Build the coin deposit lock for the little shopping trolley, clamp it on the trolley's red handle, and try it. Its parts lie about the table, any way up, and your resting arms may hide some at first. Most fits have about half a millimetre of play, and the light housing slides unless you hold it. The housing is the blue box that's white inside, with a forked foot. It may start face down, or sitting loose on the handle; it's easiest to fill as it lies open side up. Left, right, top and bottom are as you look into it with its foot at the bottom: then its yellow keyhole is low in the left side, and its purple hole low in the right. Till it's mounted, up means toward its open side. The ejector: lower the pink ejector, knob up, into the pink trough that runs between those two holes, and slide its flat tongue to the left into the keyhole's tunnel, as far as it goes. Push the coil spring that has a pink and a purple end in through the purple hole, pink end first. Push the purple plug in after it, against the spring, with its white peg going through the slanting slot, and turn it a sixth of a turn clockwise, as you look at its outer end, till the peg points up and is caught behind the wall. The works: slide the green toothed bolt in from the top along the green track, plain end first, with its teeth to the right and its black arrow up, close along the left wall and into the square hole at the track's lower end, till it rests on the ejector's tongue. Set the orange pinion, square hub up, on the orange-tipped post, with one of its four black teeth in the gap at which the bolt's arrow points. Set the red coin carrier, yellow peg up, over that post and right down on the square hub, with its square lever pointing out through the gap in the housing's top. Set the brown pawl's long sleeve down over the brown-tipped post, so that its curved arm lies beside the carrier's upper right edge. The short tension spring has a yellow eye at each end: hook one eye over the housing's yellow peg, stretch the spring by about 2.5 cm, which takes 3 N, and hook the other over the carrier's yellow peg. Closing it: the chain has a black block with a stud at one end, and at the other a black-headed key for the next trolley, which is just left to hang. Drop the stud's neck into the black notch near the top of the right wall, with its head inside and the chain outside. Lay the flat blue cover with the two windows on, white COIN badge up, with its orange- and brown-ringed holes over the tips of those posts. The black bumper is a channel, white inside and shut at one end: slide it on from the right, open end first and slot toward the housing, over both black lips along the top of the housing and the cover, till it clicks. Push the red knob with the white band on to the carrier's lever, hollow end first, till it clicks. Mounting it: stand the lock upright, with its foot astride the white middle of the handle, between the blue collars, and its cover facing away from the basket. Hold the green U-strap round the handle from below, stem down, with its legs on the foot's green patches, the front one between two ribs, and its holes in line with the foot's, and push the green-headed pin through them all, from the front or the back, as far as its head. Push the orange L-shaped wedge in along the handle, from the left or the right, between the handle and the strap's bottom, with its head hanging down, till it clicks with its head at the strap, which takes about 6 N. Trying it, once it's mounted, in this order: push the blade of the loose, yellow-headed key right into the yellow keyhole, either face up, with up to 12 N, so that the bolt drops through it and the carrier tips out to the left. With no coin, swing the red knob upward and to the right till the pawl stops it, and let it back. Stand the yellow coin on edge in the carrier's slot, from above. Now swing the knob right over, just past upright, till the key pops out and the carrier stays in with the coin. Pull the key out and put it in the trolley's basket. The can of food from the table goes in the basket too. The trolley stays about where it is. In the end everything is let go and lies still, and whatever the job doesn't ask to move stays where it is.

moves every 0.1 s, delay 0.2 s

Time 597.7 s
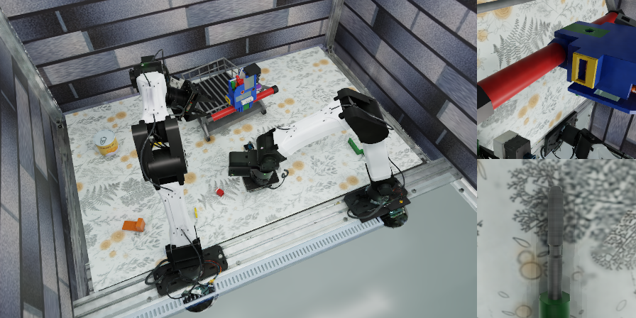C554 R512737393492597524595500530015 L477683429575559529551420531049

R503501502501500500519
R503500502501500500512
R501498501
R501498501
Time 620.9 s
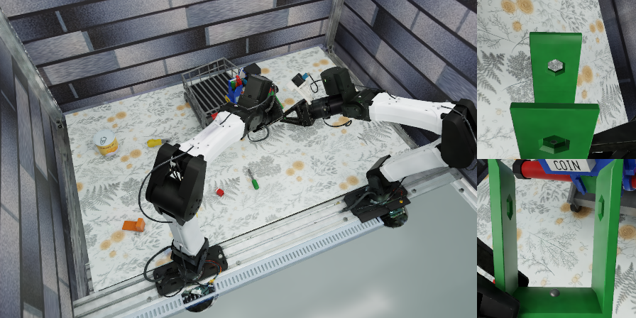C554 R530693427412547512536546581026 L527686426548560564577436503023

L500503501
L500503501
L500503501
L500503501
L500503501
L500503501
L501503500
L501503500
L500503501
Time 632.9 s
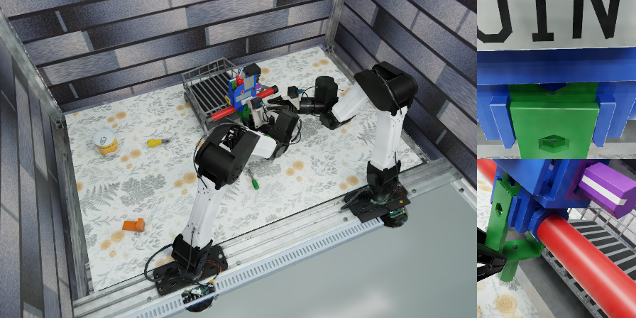C554 R523707456402511514510466594024 L504712446448525582585502553023

L502497501
L502497502
L501496502
L501496502
L501497502
L502496502
L502496502
L502496502
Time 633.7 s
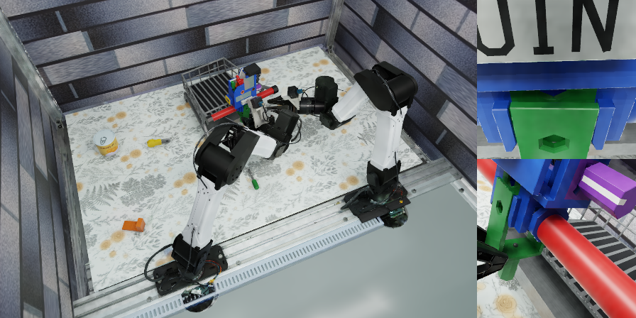C554 R523707456402511514510466594024 L504712446448525581584503553023

L501497502
L501498501
L502498501
L502498501
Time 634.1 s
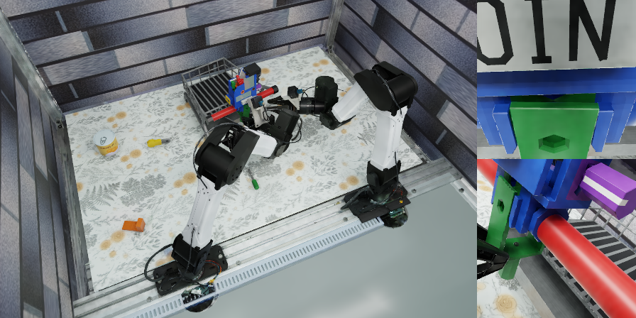C554 R523708456402511514510466594024 L504712446448525581584502554023

L501498501
L501498501
L501498501
L501498501
L501498501
L501498501
L501498501
L501498501
L501498501
L501498501
L501499501
hold
L503498500
L504498498502500499490
L503497498
L501496497501499500490
L501496497
L501497496499499500490
L501498496
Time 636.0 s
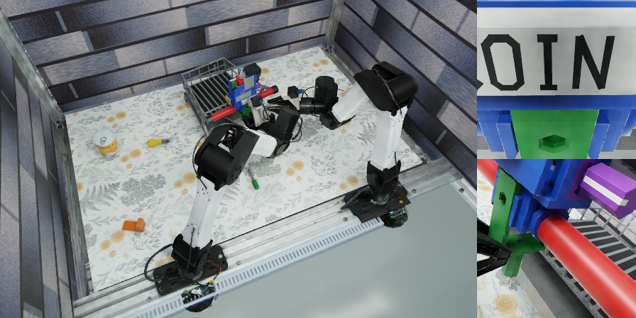C554 R523708456402511514510466594024 L505710446448524582584499554023

L501497496
L499497497
L498496499
L498496499
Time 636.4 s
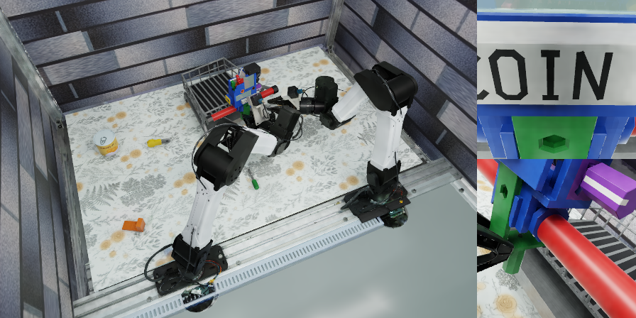C554 R523708456402511514510466594024 L505709446448525581584499554023

L498496499
L498496499
L499496499
L499496499
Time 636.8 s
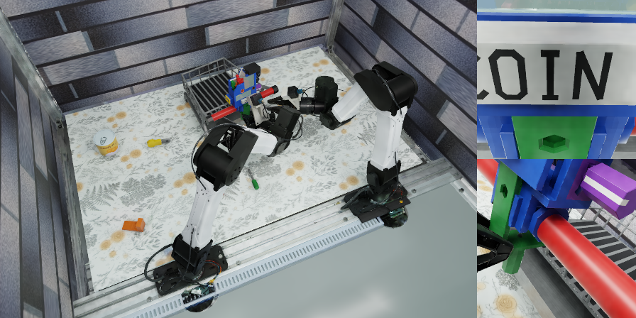C554 R523708456402511514510466594024 L505709446448525581584499554023

L499496499
L498497499
L499497500
L499497500
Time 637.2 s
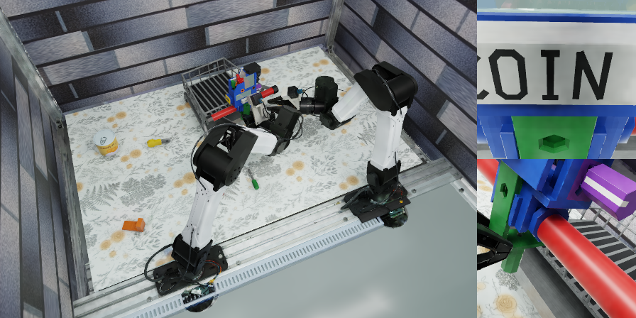C554 R523708456402511514510466594024 L505709446448526581584501554023

L499497500
L499497500
L499497500
L499497500
L499497500
L499497500
L499497500
L499498500
L499498500
L499498500
L499498500
L499498500
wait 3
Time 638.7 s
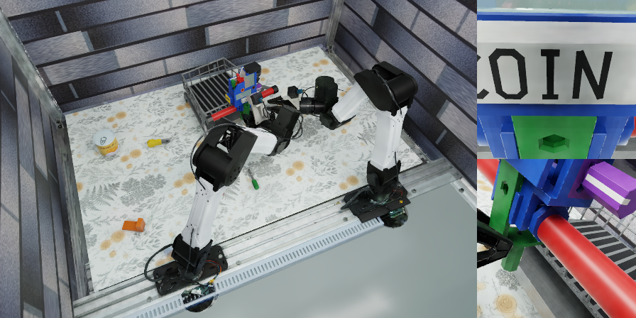C554 R523708456402511514510466594024 L504708446448526581584501554023

hold
hold
hold
L499507501499500501490
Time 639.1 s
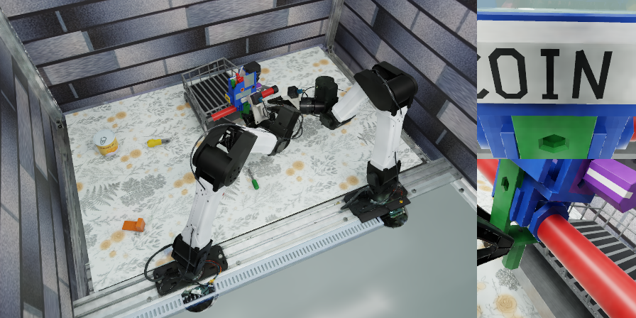C554 R523708456402511514510466594024 L504708446447525581584500554023

L498511501497500502490
L498512502497500502490
L499513502496501502490
L499513503496501502490
L499511503496501502490
L499508503496501502490
L500504502498501501490
L501501501499501500490
L501501501
L501501501
